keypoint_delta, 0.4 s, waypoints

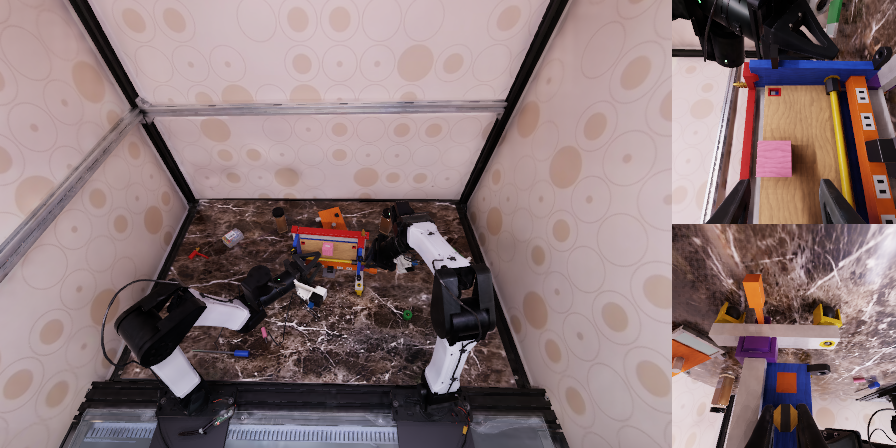R 93 762 482, -54 84 10, -13 4 -99, 14. L -65 710 453, 78 2 63, -1 100 -2, 51. Camera 885, -1 77 64, 100 1 0

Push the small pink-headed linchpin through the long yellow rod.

R502501500501500497502500506 L473495456482511517467505536
